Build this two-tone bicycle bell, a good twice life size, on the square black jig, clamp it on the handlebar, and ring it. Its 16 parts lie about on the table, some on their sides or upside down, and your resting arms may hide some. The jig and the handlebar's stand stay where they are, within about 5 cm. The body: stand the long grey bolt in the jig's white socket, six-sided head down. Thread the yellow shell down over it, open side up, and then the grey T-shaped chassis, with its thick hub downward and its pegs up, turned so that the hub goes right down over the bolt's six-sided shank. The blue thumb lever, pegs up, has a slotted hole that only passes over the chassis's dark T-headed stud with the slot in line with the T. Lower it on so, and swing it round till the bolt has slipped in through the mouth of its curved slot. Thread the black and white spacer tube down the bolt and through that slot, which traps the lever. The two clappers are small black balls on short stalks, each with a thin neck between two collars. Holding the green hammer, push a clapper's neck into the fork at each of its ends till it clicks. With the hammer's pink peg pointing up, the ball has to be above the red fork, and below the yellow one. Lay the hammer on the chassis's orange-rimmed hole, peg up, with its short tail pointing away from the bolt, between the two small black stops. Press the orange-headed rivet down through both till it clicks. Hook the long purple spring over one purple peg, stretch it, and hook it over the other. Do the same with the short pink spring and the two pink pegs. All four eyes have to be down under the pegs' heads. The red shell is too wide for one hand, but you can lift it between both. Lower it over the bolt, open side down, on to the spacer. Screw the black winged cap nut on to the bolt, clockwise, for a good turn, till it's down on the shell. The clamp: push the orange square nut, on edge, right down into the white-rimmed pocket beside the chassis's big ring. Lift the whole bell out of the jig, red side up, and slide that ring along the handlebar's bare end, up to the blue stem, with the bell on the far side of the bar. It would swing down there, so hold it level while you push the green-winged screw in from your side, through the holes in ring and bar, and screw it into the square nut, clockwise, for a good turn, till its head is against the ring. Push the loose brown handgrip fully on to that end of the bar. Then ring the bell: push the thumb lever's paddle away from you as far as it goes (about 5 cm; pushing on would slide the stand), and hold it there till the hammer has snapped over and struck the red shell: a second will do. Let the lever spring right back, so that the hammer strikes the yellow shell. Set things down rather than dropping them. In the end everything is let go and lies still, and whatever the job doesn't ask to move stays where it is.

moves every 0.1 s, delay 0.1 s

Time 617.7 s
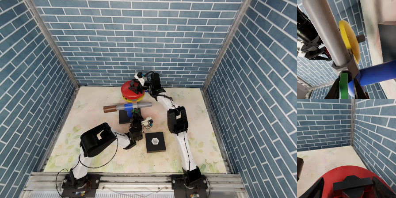C551 R472670423403508525525498597077 L480688381484499599467594495022

R500489498
R500489498
R500489499
R500490499
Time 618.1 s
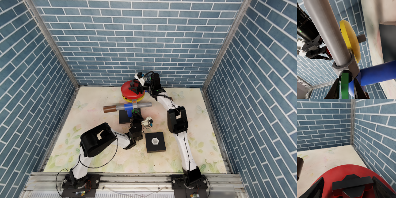C551 R472670423404509525525498597077 L480688381484499599467594495022

R500490499503500501500
R500492499
R500493499
R500493499
R500493499
R500494499
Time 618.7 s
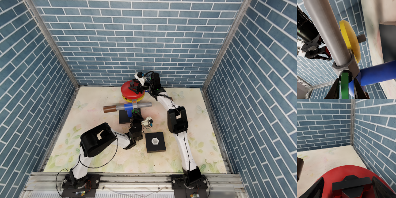C551 R472669424404509525525498597077 L480688381484499599467594495022

R501494499
R501495499
R501496499
R500497499
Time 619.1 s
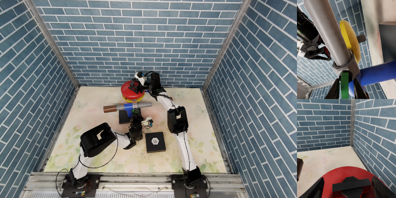C551 R472668424403508525525496597077 L480688381484499599467594495022

hold
hold
hold
hold
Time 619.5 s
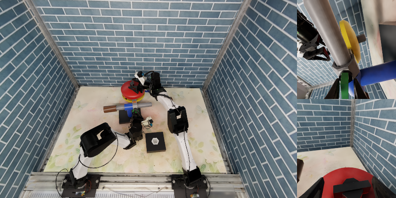C551 R472667423403507525525496597077 L480688381484499599467594495022

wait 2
R513496497 L503500486
R525490494 L505500472
R535485493497503500500 L500497462499500497500
R540477494496506500500 L496492457499500494500
R531480495493508500500 L479485471498499489500
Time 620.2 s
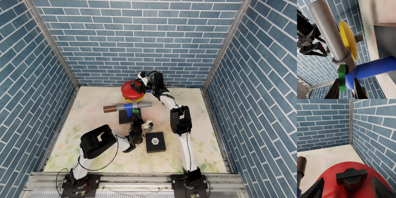C551 R480666422404510528528500596077 L481689374486500599466594495022

R519487497490509500500 L466477489498498483500
R512498501487510499500 L462473501499497480500
R509509502483511499500 L460474505498498478500
R511513503481512499500 L463480505497501478500
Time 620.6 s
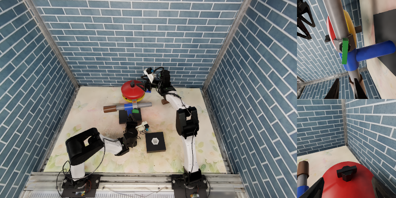C551 R488658421407510536537504593077 L471684369484504599479597492022

R511511503481512499500 L466485503496503480500
R513508503482513499500 L466484503496503480500
R514507503483514499500 L467484503496504480500
R514509503484513499500 L469486502496504481500
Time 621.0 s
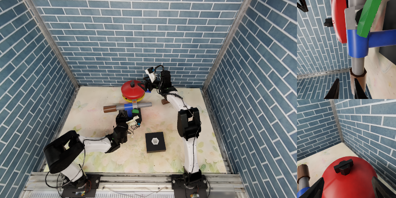C551 R491659421412517545547517586077 L458679372484510598498599489022

R514511503484514499500 L468486502496504480500
R515513503483514499500 L468486502495504480500
R514514503483514499500 L470487502495504481500
R515513503484514499500 L470487501495505480500
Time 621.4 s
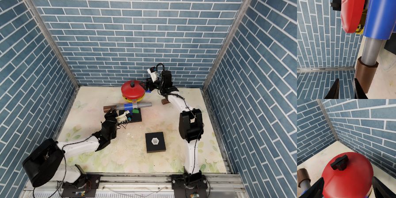C551 R495660421419524553558528577077 L445673374487516598516598486022

R515514502484515499500 L470488501495505480500
R515515502484514499500 L472489501495505481500
R516515502485515499500 L473487501495506481500
R516515503485516499500 L474483501495507480500
